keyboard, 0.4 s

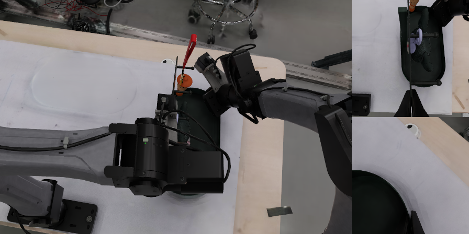R 89 796 445, -40 80 45, 77 2 64, 6. L -21 619 216, 7 88 47, 99 -1 -11, 3. Camera 827, 0 90 43, 100 0 0

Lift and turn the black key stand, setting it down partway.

R> d7 f2 w1 e7 x6 L> a20 r1 w16 e7 x3
